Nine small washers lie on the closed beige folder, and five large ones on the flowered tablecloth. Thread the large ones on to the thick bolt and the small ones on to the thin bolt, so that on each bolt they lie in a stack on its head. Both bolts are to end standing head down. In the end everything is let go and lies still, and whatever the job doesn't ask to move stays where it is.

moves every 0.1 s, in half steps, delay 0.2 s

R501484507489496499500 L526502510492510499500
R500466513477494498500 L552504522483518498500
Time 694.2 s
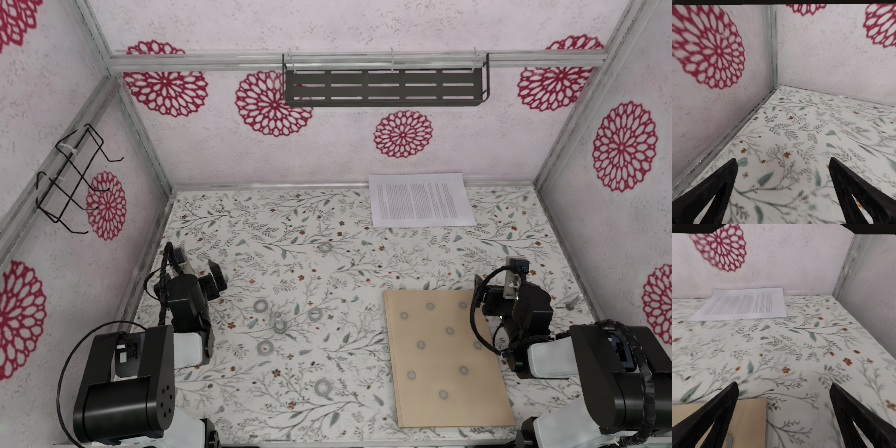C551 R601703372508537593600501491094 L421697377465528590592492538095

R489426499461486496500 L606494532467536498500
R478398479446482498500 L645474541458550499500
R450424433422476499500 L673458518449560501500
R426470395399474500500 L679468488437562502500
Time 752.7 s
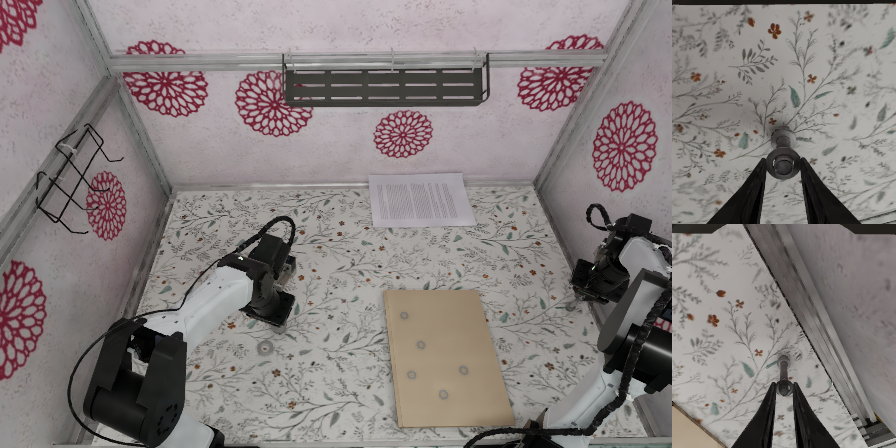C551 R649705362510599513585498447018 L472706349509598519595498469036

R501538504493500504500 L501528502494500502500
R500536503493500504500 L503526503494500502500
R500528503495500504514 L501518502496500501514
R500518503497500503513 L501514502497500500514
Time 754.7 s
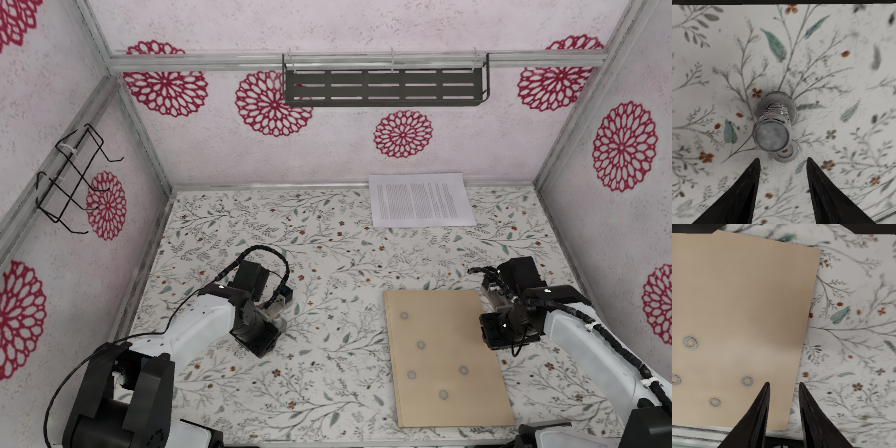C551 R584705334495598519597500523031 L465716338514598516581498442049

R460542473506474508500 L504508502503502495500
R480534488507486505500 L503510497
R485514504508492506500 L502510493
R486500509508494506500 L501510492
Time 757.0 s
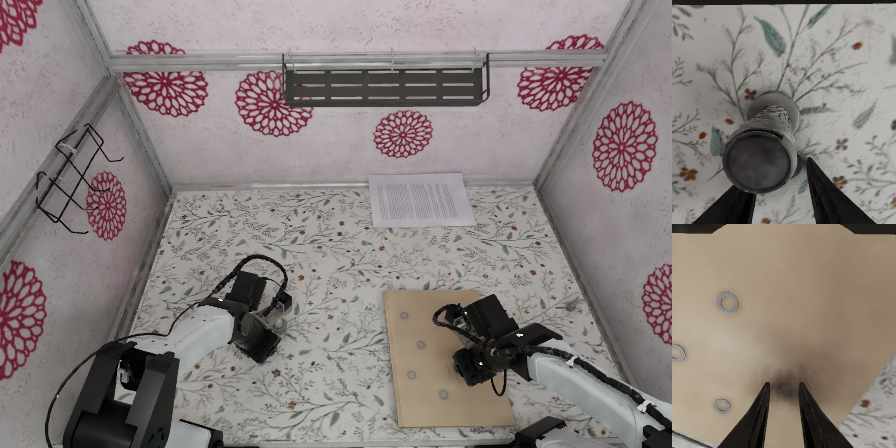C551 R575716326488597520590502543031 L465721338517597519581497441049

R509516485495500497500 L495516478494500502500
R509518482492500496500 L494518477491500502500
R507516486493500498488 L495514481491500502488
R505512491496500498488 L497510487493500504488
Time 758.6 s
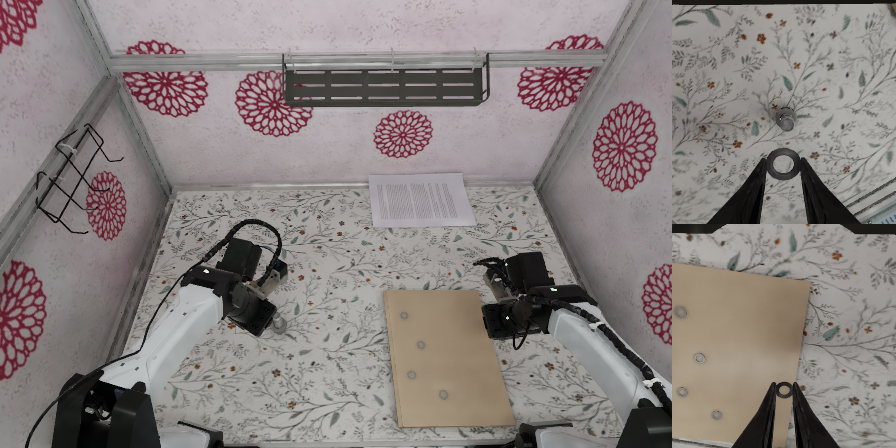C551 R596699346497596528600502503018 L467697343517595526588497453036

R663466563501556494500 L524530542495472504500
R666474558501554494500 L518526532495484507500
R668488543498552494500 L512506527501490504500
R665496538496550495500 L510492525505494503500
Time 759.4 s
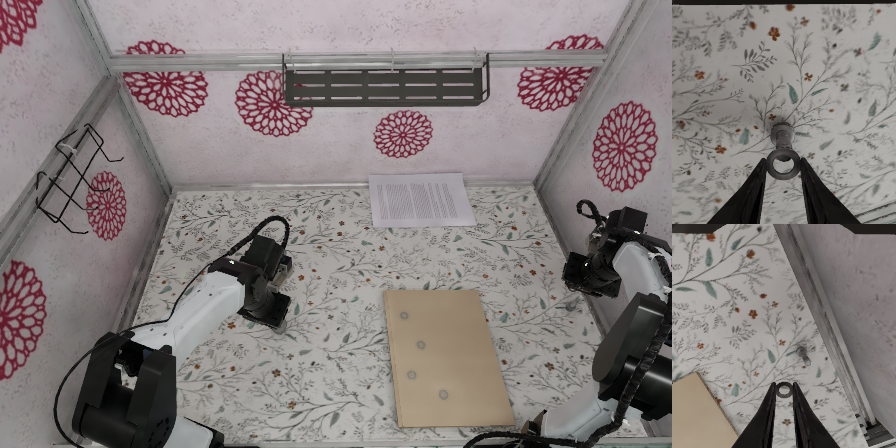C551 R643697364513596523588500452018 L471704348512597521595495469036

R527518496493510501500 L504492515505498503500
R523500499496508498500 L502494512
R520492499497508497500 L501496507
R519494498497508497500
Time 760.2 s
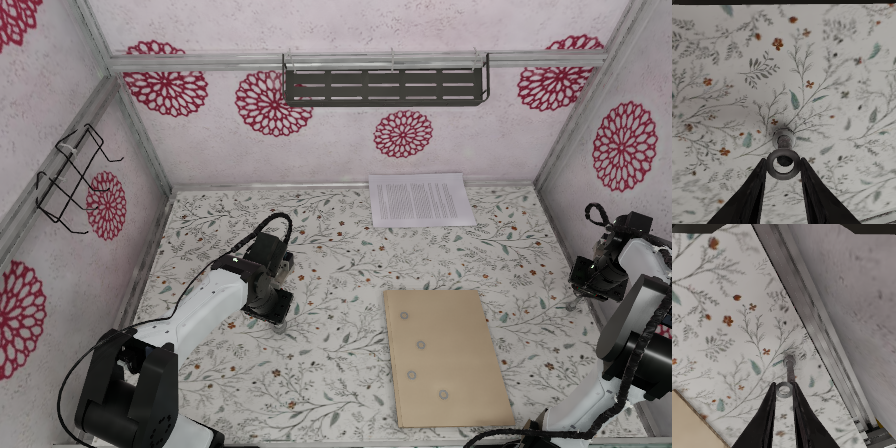C551 R648702364511598518586499449018 L472703350510597524595497470036

R503500497
hold
hold
hold
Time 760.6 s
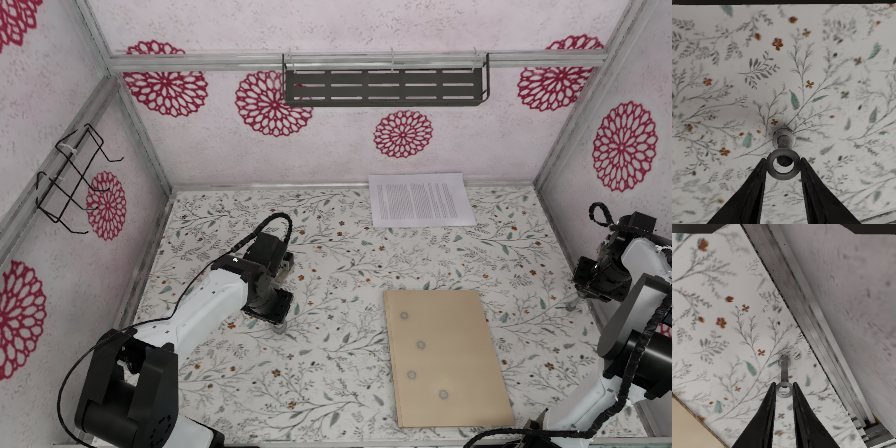C551 R649702363512598517585499447018 L472703350510597524595497470036

hold
R500500503 L502502499
R501502504 L504502499499502498500
R501502504
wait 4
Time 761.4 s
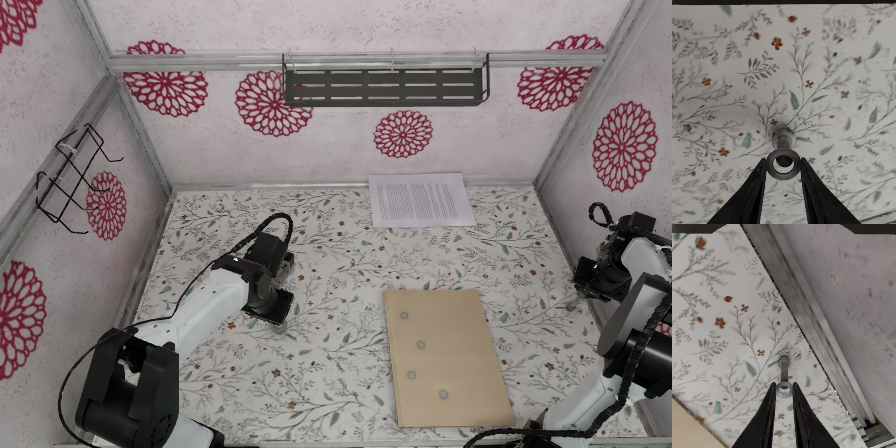C551 R649703363512598516585499447018 L472703350510597523595497469036

hold
R500502500 L500504500497500500500
R500506500498500501500 L500508500
R499510498 L500512497496500501500
R499514498497500503500 L499514496494500502500
R499514498 L498514494494500502500
R499516498497500503500 L498514494494500502500
R499512498 L499510496
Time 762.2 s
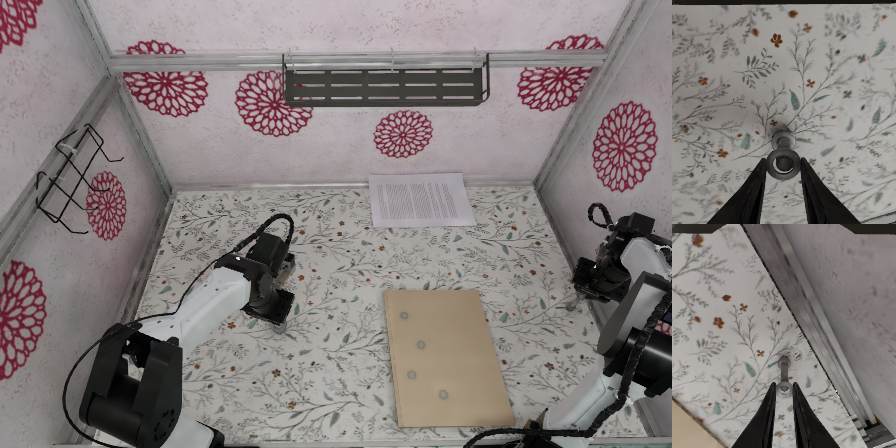C551 R649704363511598515585499447018 L472705350509597521595497469036

R499508498 L499506496
R500504500 L499504496
L499502496
L499502496
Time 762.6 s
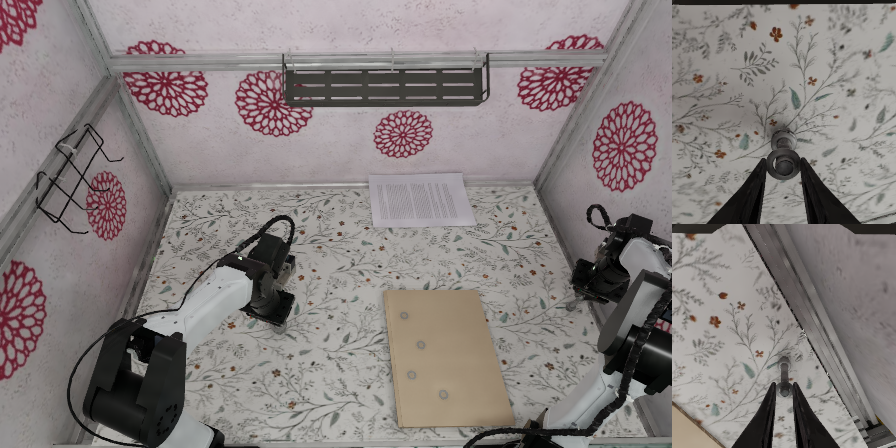C551 R649705363511598514585499447018 L472706350509598520595498469036

L499502496
L499502496
L499502496
L497502497
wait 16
R500508500 L500510500
R501514502497500500500 L503518503496500501500
R501522502496500501500 L503526503494500502500
R501528502494500502500 L504532505491500502500
R501528502495500504500 L504526505494500502514
R500526503 L503520503496500501514
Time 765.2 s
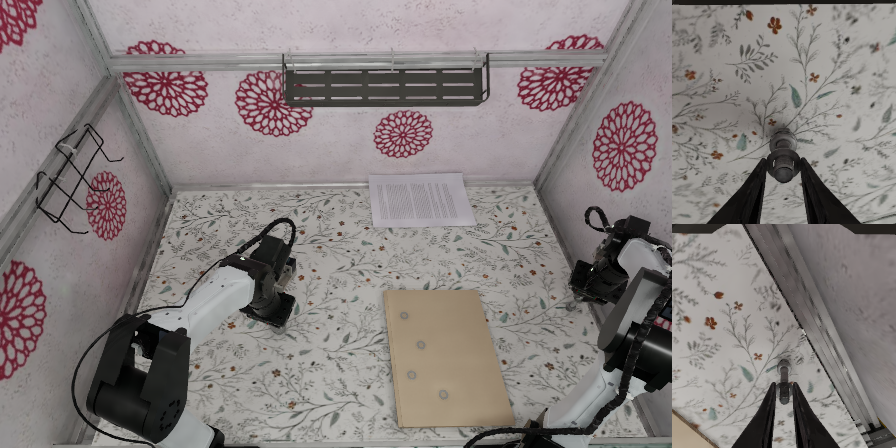C551 R649708363509599513585499447018 L472709349508598517595498469036

R500518503497500503514 L498496494497500500509
R500512500497500503513 L494476484
R493486488498500501509 L484446459506500498500
R487460477 L476414437513500494500
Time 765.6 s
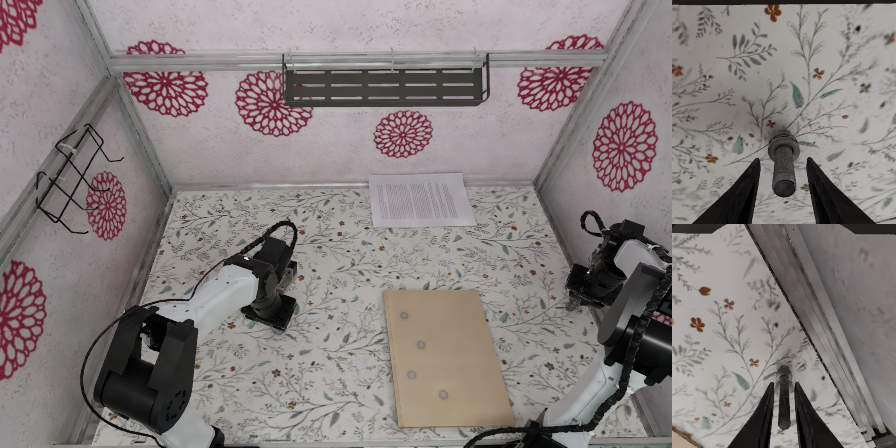C551 R649712363508599510585499447030 L472711348507599513595498469049

R461432462500496500500 L471410423525500490522
R440406449502492499500 L469426422531500487522
R392412457504476499500 L475462438525500490511
R352438471506462498500 L483482460519498492500
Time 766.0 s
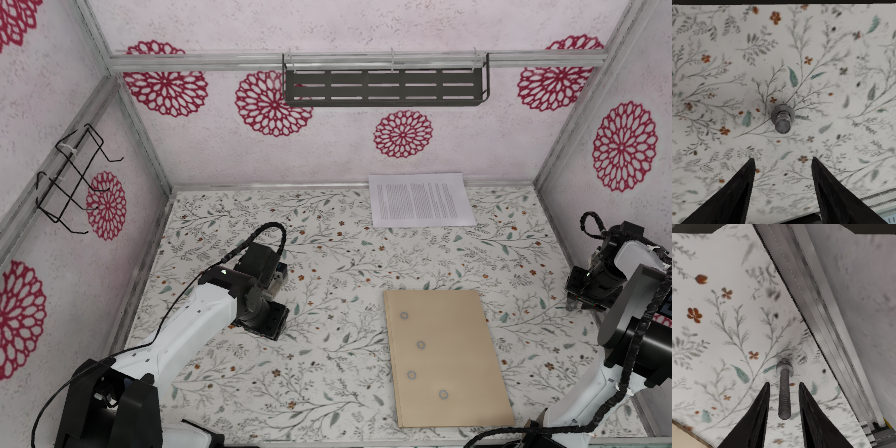C551 R646708359507599509585499447031 L468698338512596527595497468070

R322474475503448500500 L493492485512498495500
R318494476501442502500 L497496500506498498500
R326498474506440501500 L501494507
R332496478511438501500 L502494509
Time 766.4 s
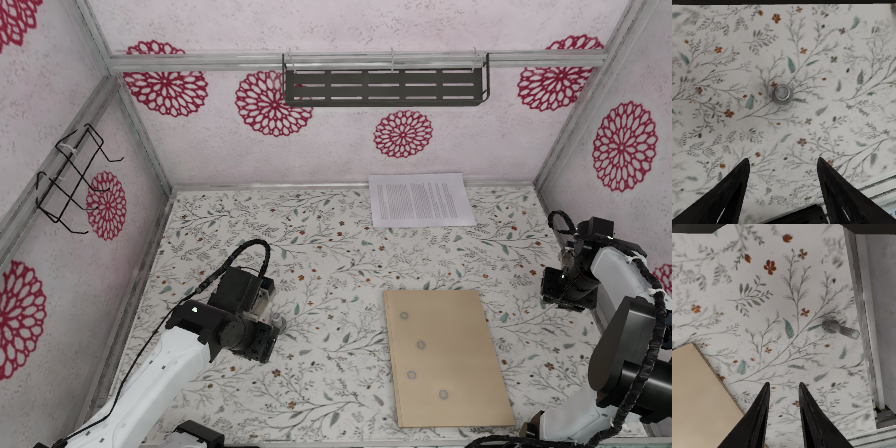C551 R620702355506599512595498470031 L465696331514594533595497468070

R331494481515436503500 L500494510
R331496483515434506500 L500494510
R331496483516434507500 L500494510
R331498481515432509500 L502494509
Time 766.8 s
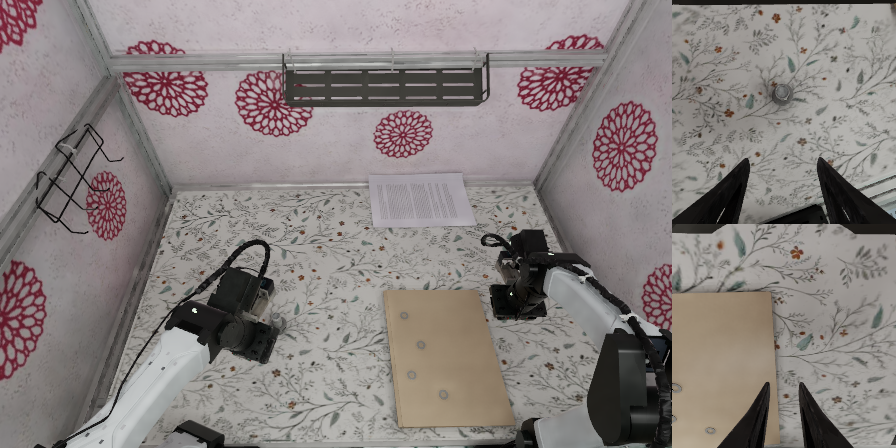C551 R592704350500599515600499506031 L465696331514594533595497468070

R332496478513434510500 L502494509
R330494476513436510500 L501496507
R363512475510448510500 L499496506
R394530475506460508500 L500496503
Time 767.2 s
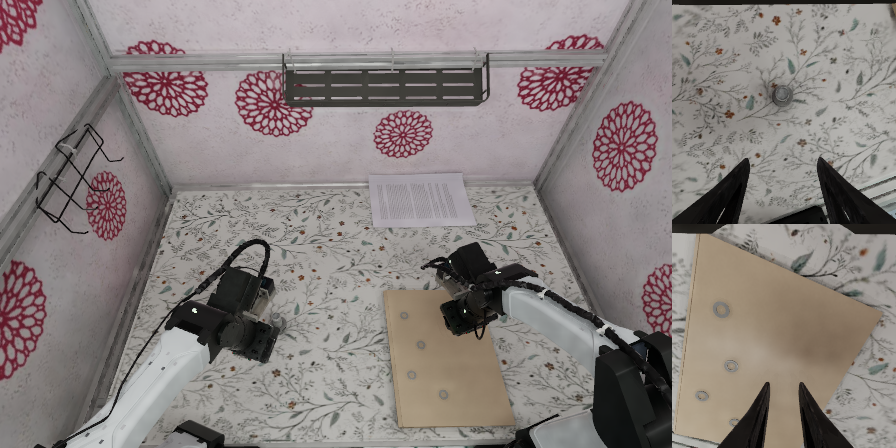C551 R565706346491598518590500543031 L466696332514593534595497468070

R445534486505478506500
R477534488504488505500
R491518495504494505500
R490502500504496505500
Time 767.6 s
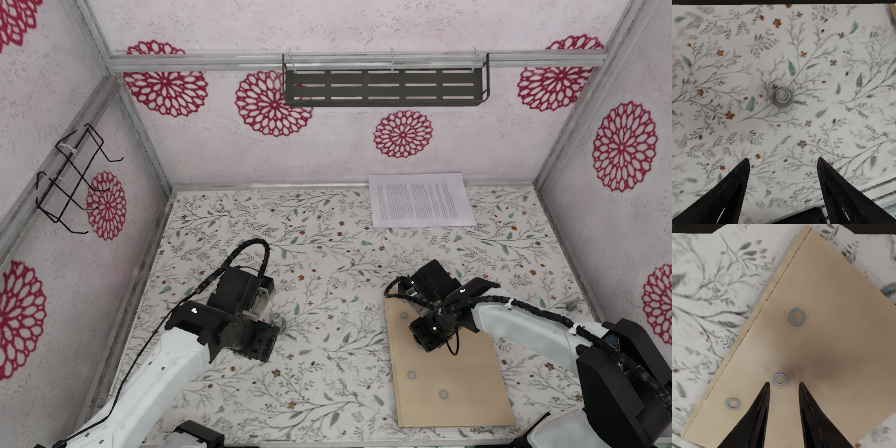C551 R554712341488598517582501557031 L466696332514593534595497468070

R487492506505496506500
R487492503504496505500
R488492502504496505500
R490494500501496504500
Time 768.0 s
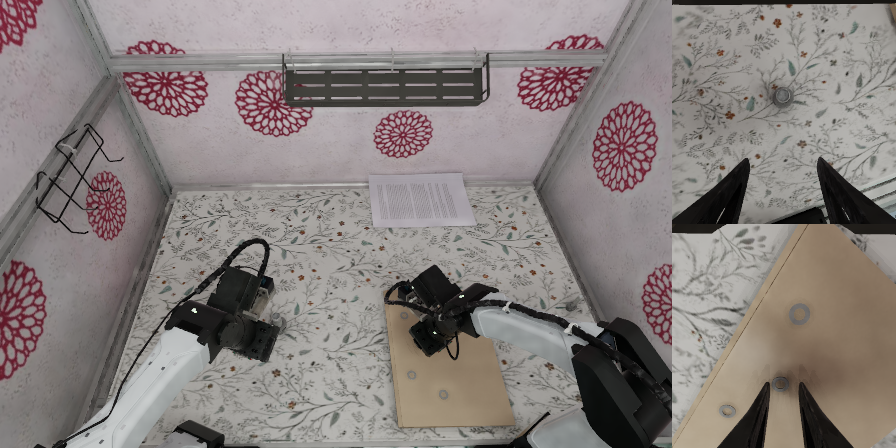C551 R554713341487598518582501557031 L466696332514593534595497469070

R492494499
R493494498
R494494499
R496494501
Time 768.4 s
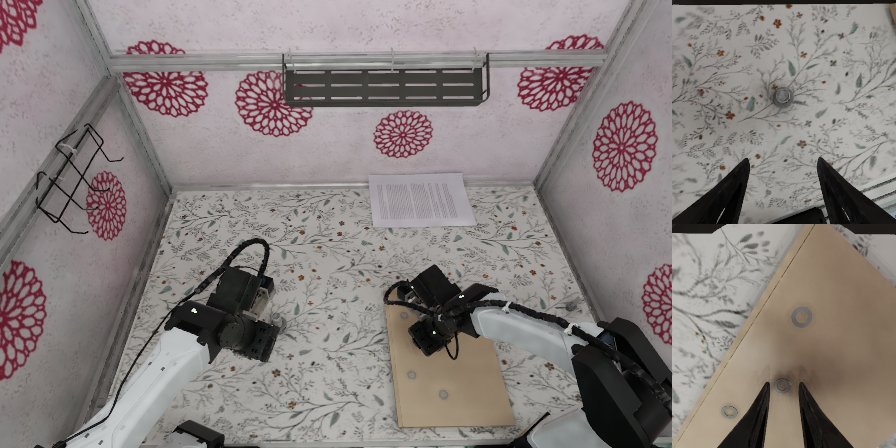C551 R553713341486597517582502557031 L466696332514593534595497469070

R497494503
R500494503
R500494503
R500496503
R500496503
R500496503
R500496503
R500496503
hold
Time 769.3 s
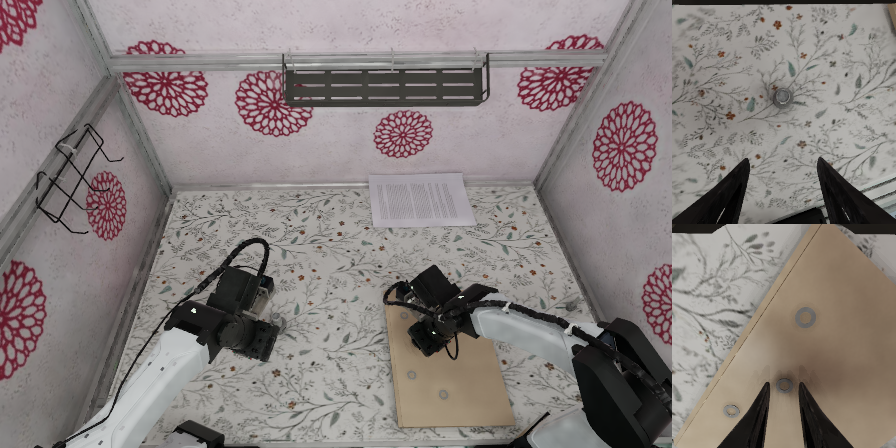C551 R553713341485597517581502558031 L466695332514593534595497469070

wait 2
R495502507504500502500
R492506512508500504500
R500514500504500502500
R511526485497500497500
R518532475493500495500
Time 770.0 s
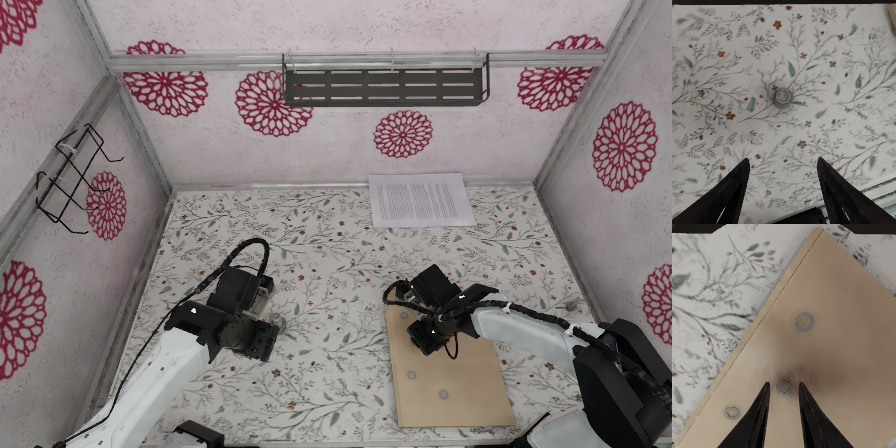C551 R552712343483597520581502558031 L466695332514593534595497469070

R518532472492500494500
R515526477493500495500
R513524481
R507516489499500498488
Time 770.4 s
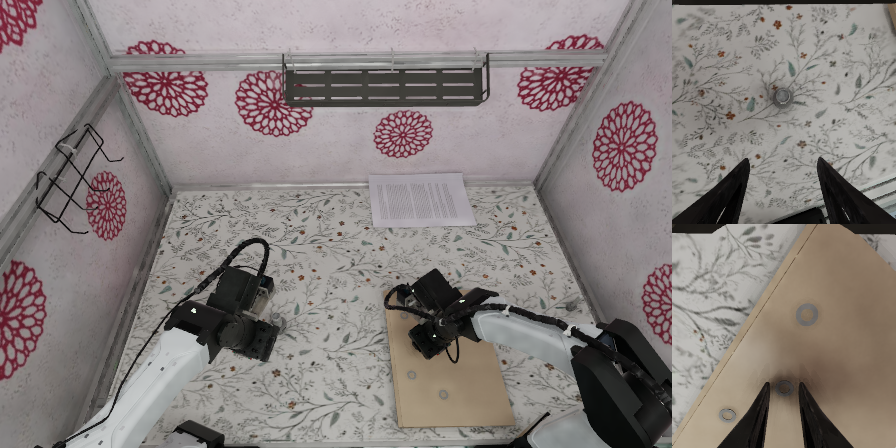C551 R553715340485597517581502558031 L466695332514593534595497469070

R503510495499500498488
R503510495499500498486
R502508496499500498492
R498484507499500498494
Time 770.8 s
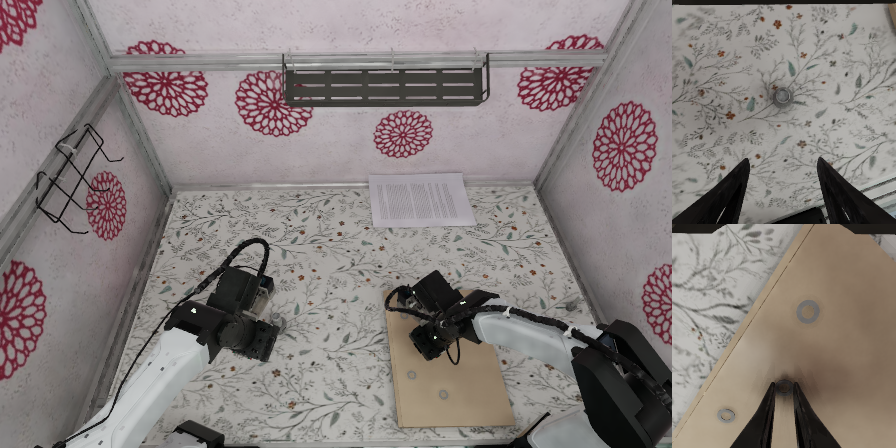C551 R553715340484597518581502558019 L466695332514593534595497469070

R493460516499502498494
R520440530502512499494
R552436535500524497504
R616456531496544495500
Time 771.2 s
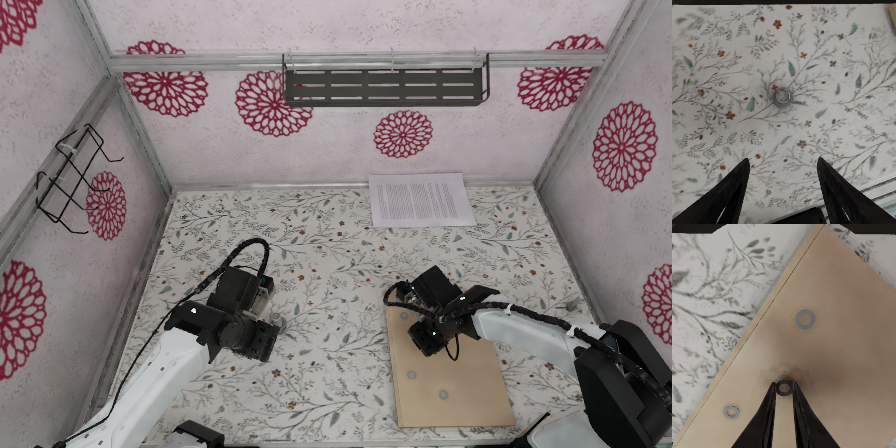C551 R551709344483596521581502558018 L466695332514593534595497469070

R655470531495556494500
R672478530496564495500
R672482530498564494500
R668480528498564494500
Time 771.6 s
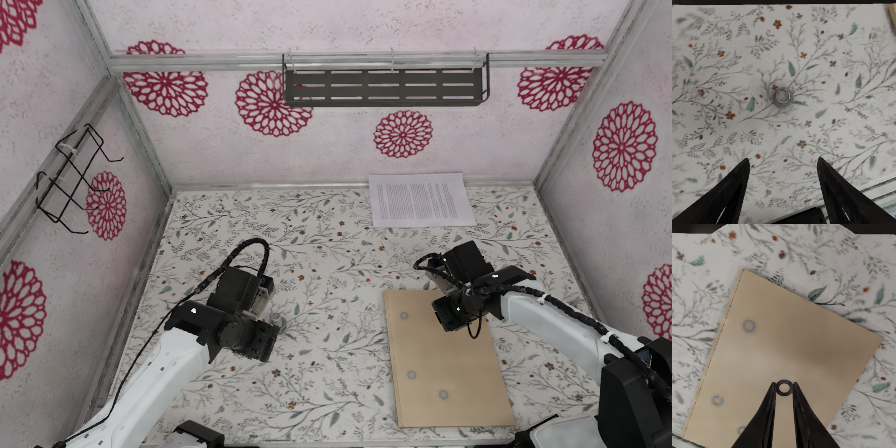C551 R573701352489596527595502532018 L466695332514593534595497469070

R667476533498562494500
R667472533501560494500
R669478532498560494500
R670492524493556495500
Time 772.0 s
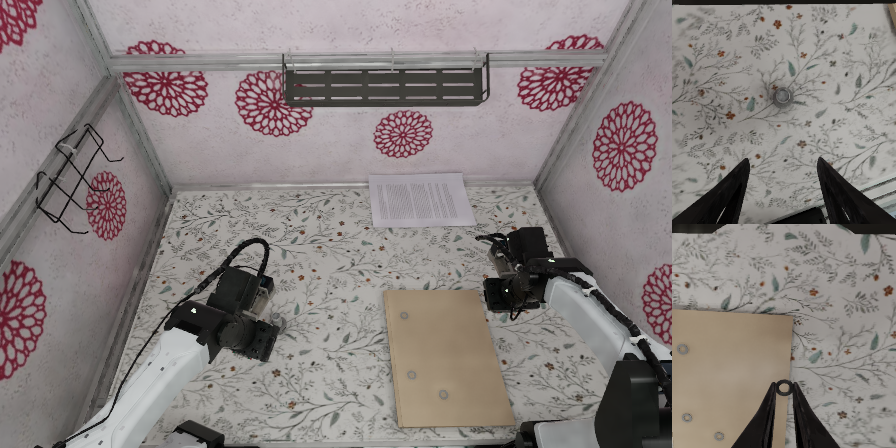C551 R600695358500595532600502496018 L466695332514593534595497469070

R669498519492554496500
R666508513490552498500
R664516508489548499500
R631542501484538503500
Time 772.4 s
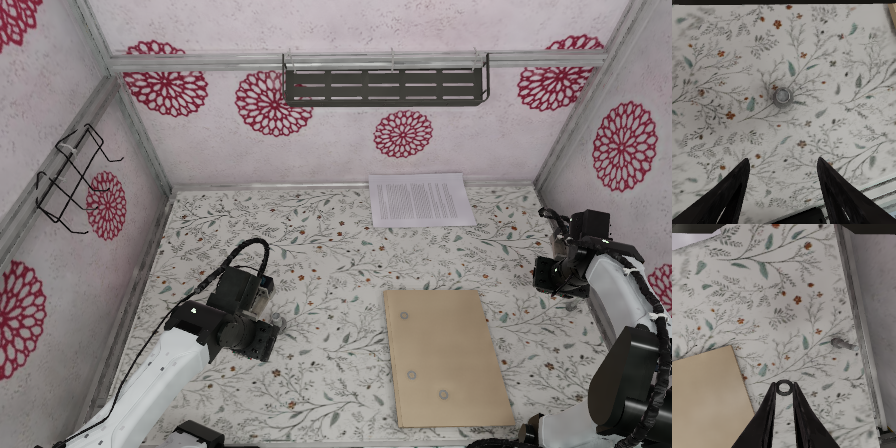C551 R628691363511594531594500465018 L466695332514593534595497469070

R599564494479528507500
R556570490479518509500
R534564491479512509500
R516540492487508506500
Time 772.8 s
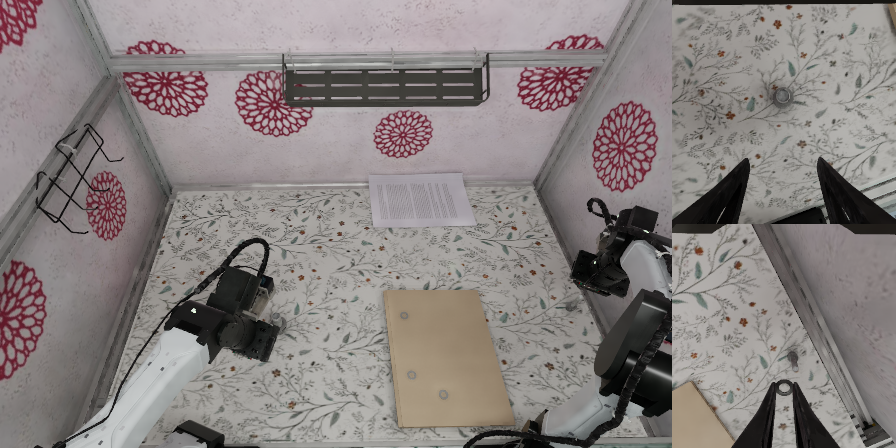C551 R647697364514596523586500450018 L466695332514593534595497469070

R511524491490506503500
R507518489491506502500
R507518489491506502500
R507518489493506501500
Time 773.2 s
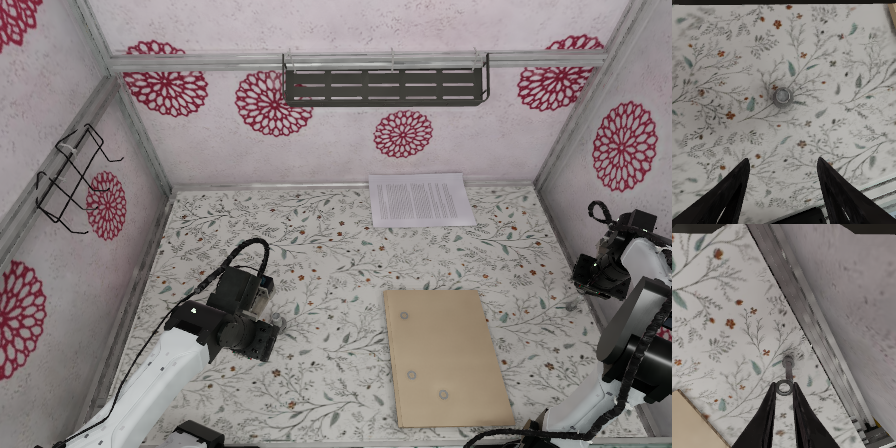C551 R648700364513597520586500449018 L466695332514593534595497469070

R507518489491506502500
R505518491493504501500
R504514492494504502500
R502506496
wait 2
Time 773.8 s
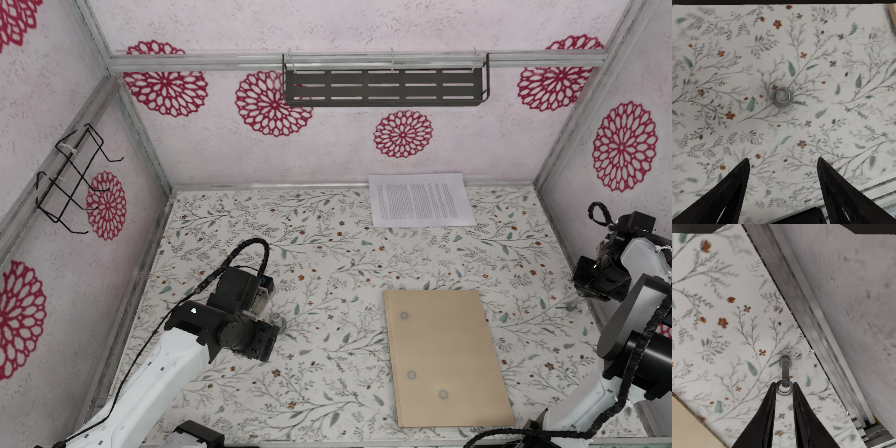C551 R649702363512598517585499447018 L466695332514593534595497469070

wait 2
R500504500
R499508498498500501500
R499512498
R499518498495500504500
R497518497
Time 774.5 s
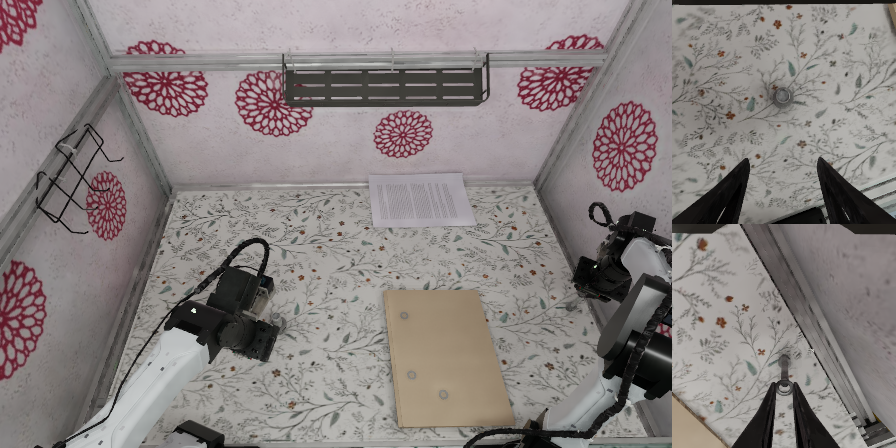C551 R649703363512598516584499446018 L466695332514593534595497469070

R497518497495500504500
R499510498
R499506498
hold
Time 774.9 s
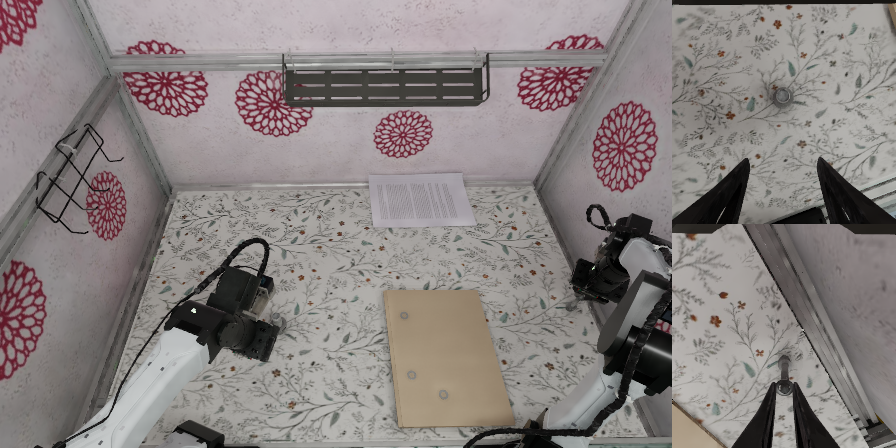C551 R648705363510598514584499446018 L466695332514593534595497469070

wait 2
R500508503
R501516504
R501526504497500503500
R501532504494500502500
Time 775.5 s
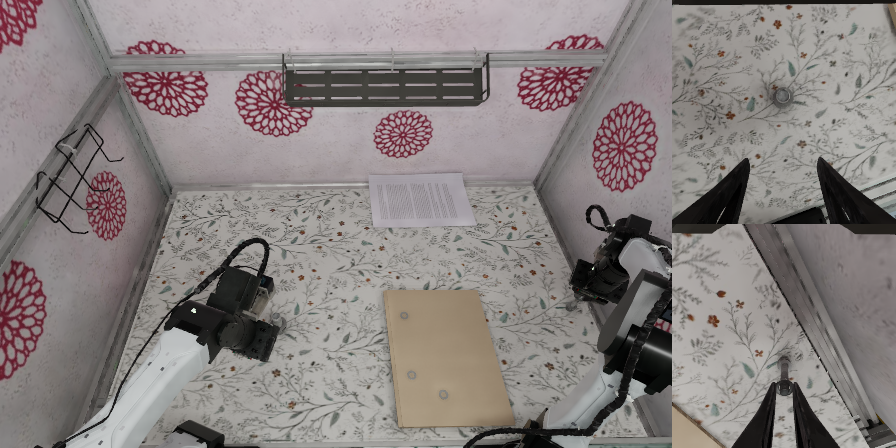C551 R648706362510599513584499446018 L466695332514593534595497469070

R501530504497500503514
R501520504498500501513
R494488492502498499508
R486462480
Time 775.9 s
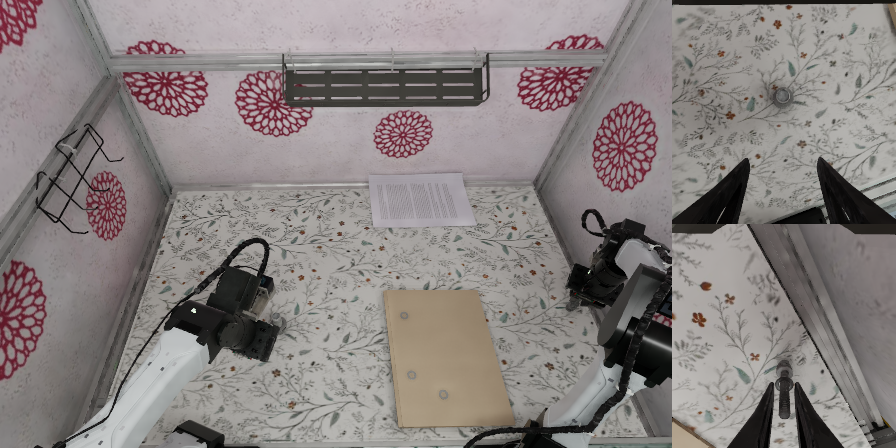C551 R648711362508599509584498446030 L466695332514593534595497469070

R451436460502492499500
R416410442503486497500
R367416436504470499500
R331440442504456499500
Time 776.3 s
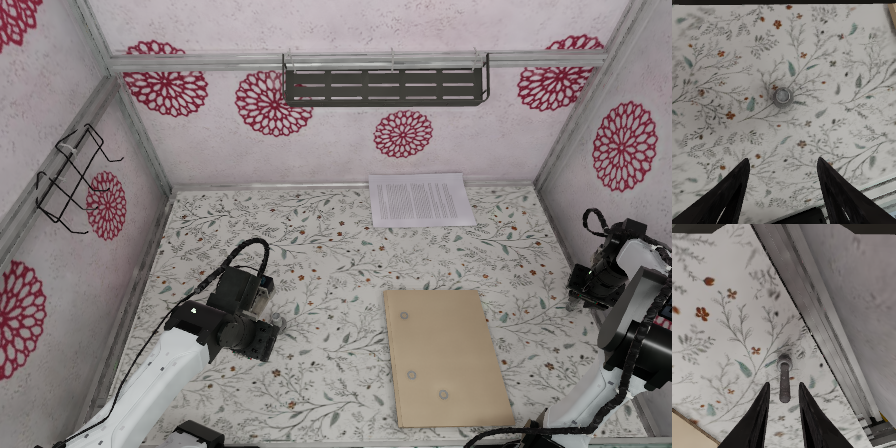C551 R645705358508599510585498447030 L466695332514593534595497469070

R316474439501446502500
R318496432501442502500
R327508422504436502500
R333512417506432501500
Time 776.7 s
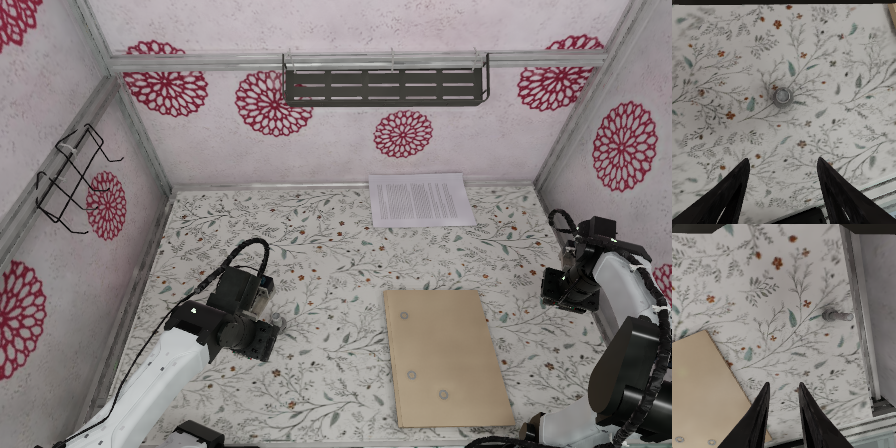C551 R618696351507599516596498471030 L466695332514593534595497469070

R341520411507426502500
R345528410508422504500
R355536409508420506500
R362538414509418508500
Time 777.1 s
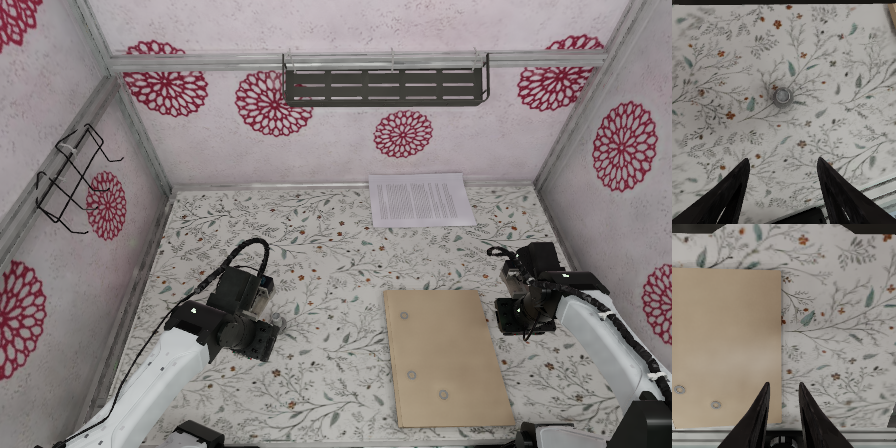C551 R591698337500598520599498511030 L466695332514593534595497469070

R368534422509418511500
R369532426509418511500
R397540434506432511500
R421552441505444509500
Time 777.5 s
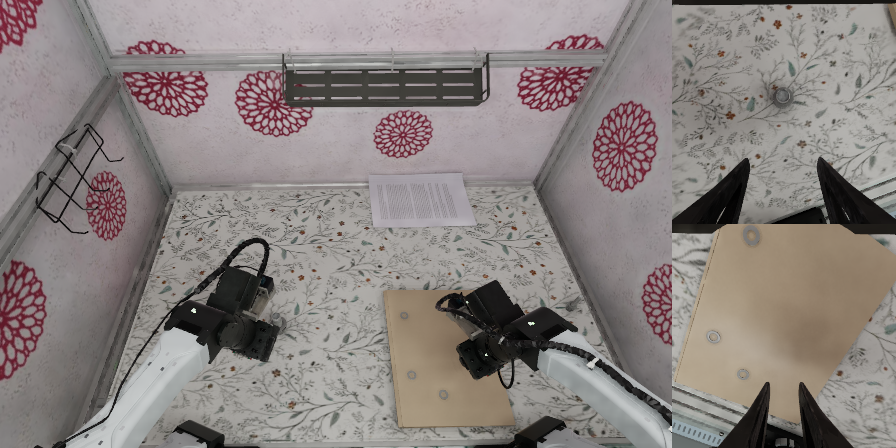C551 R569703323489598519584499554030 L466695332514593534595497469070

R459552459504466507500
R483546476502482506500
R491528492504492507500
R490514498504494507500
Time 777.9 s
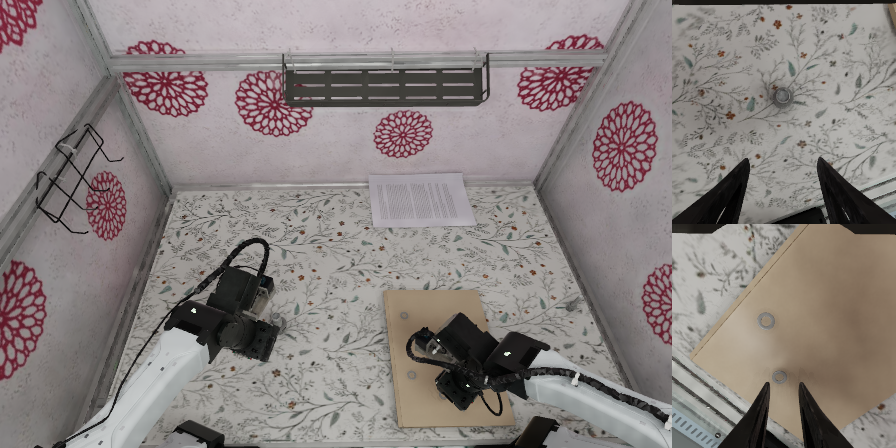C551 R561711315484598515570500571030 L466695332514593534595497469070

R489506499504494507500
R490506498502494506500
R493506495501494504500
R495506494501494504500
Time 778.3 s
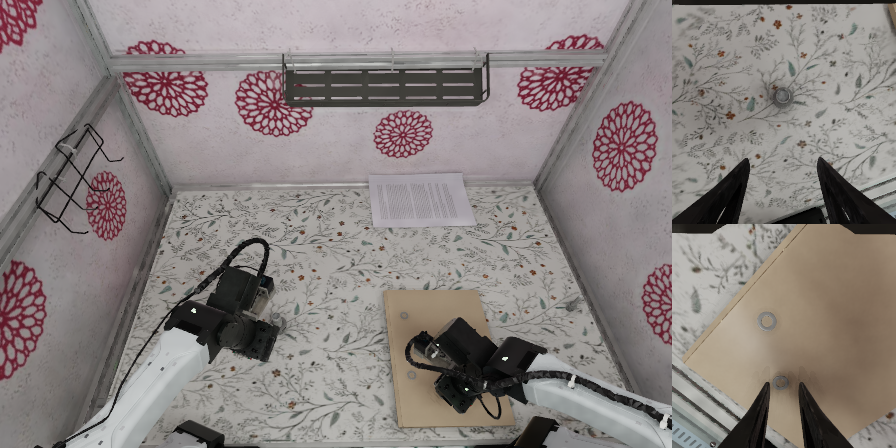C551 R561712315483597516570500571030 L466695332514593534595497469070

R495506494501494504500
R496504495
R496500498
hold
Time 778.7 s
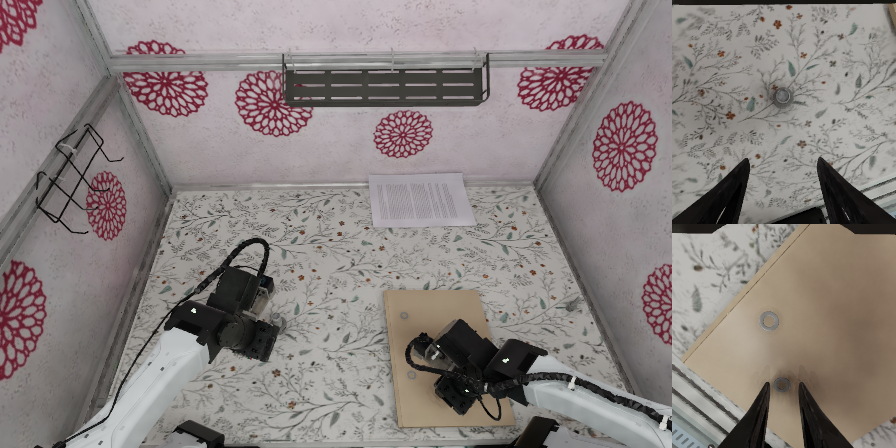C551 R561713315481597516569501573030 L466695332514593534595497469070

hold
hold
hold
hold
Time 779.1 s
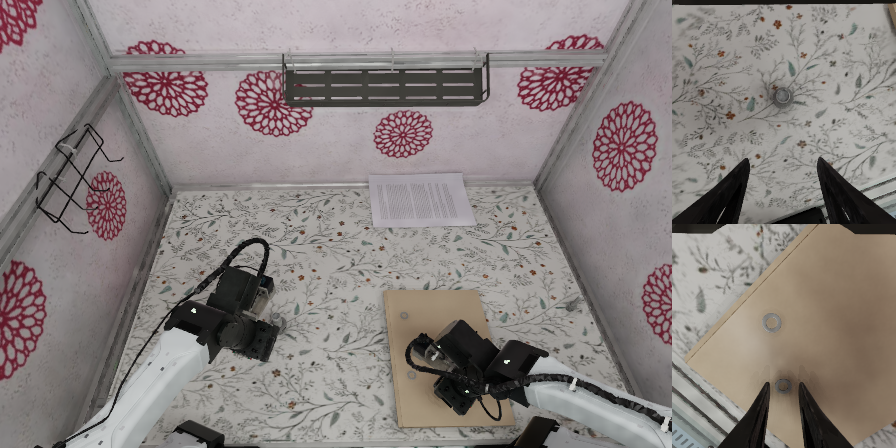C551 R560713315480597517568501573030 L466695332514593534595497469070

R500504500
R498508501501500502500
R499512498
R500514497
R505514493499500498500
R508514491497500497500
R511514491496500495500
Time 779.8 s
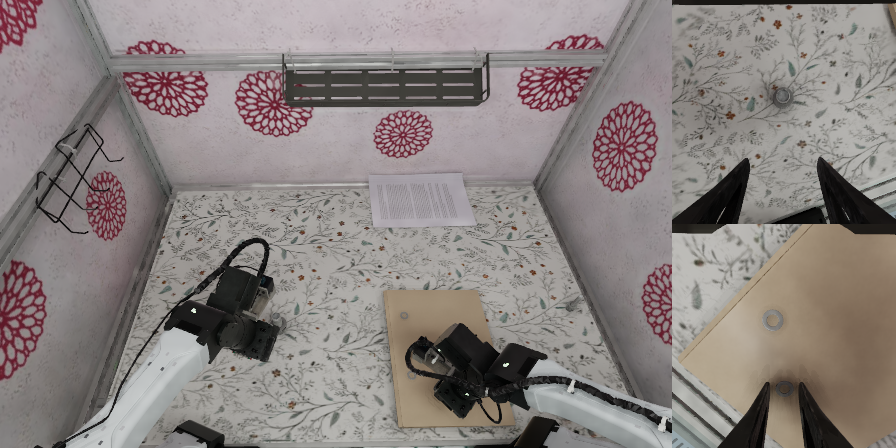C551 R561715314480597516568501574030 L466695332514593534595497469070

R511514491496500495500
R514516489495502494500
R515520487495502494500
R512516490495502494489
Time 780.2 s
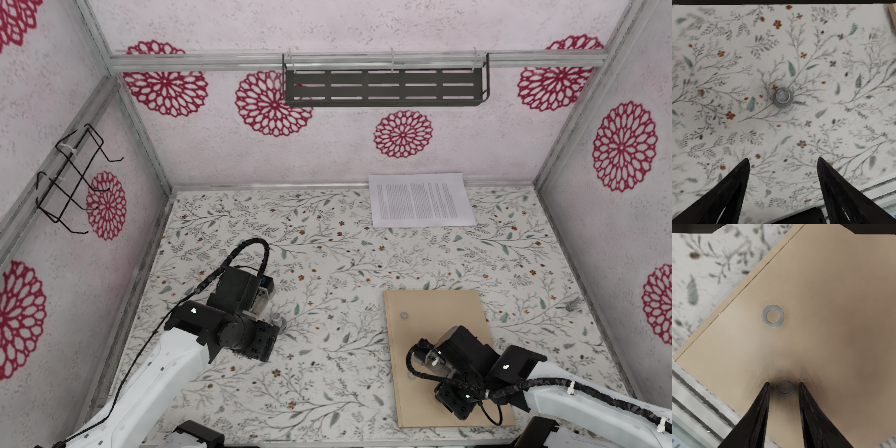C551 R561716313480597516567501574030 L466695332514593534595497469070

R509512492495500494489
R511512494495502494486
R511510494495502494491
R504482505496502495494
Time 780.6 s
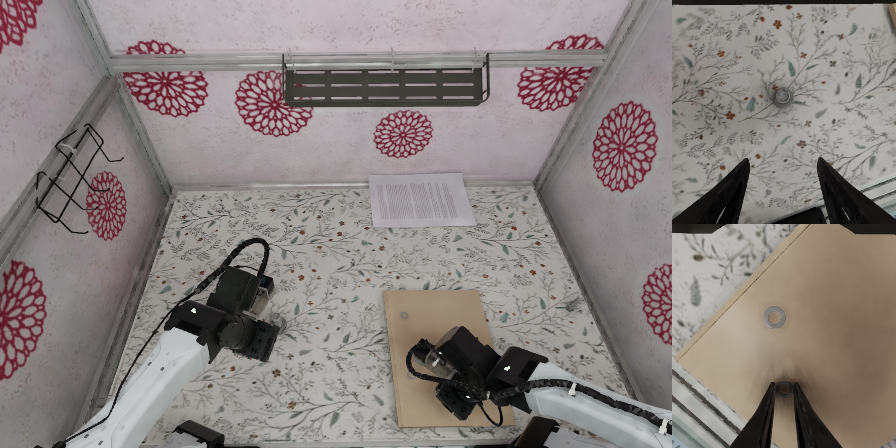C551 R561716313479596517567502574018 L466695332514593534595497469070

R496456514499504496494
R516436539500522497494
R537424560503538500504
R584436581502562499500
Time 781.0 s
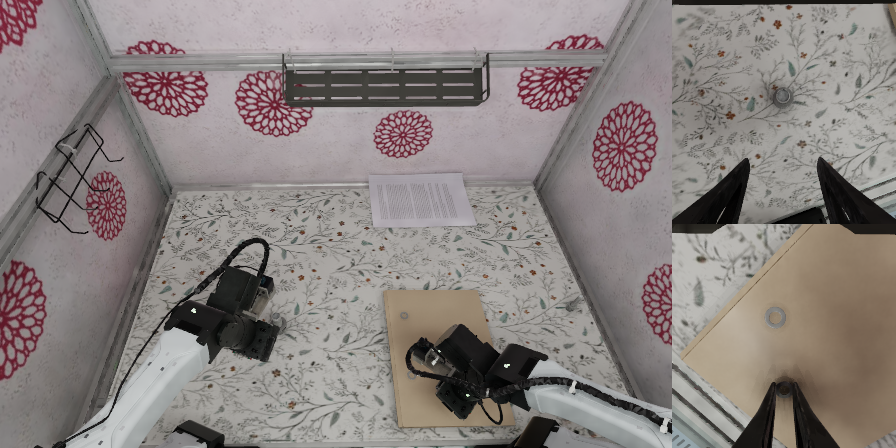C551 R560711315479596517568502573018 L466695332514593534595497469070

R612444586499576496500
R630446592499582496500
R636444596499582496500
R644448599499578496500
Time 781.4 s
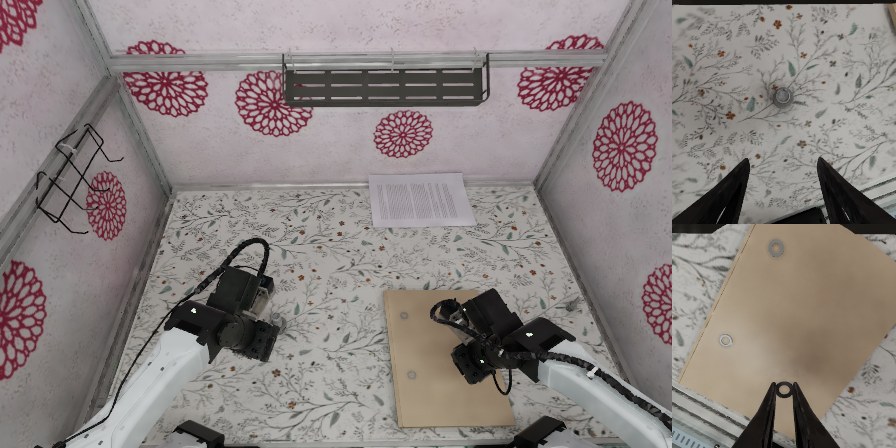C551 R575702330487596526591501541018 L466695332514593534595497469070

R650450597499574496500
R657456594499570496500
R660462588501564494500
R668474579499560496500
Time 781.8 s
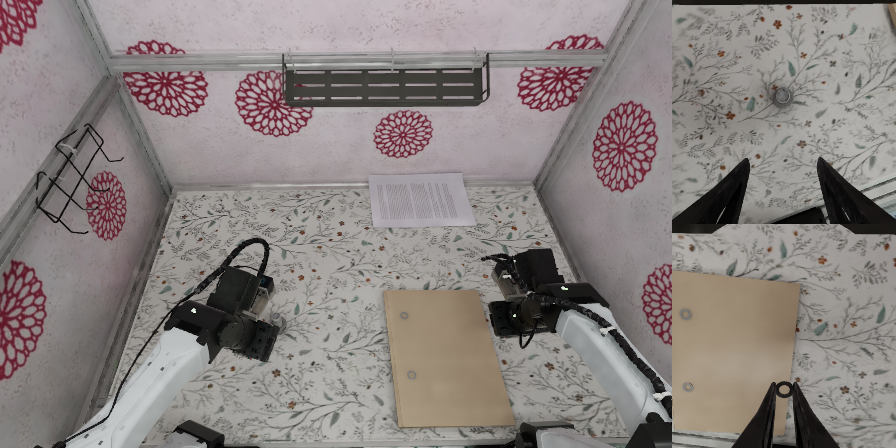C551 R599695346499596529600501499018 L466695332514593534595497469070

R673482572501558494500
R677492564501554494500
R679500557501552494500
R652522541497542497500
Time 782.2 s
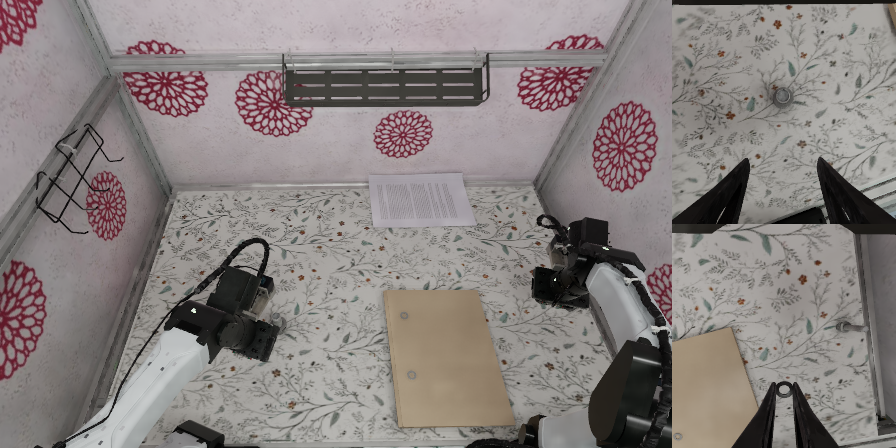C551 R625693358509596526595500467018 L466695332514593534595497469070

R624542528493534501500
R577548512490522503500
R552542507490516503500
R534518506494512499500
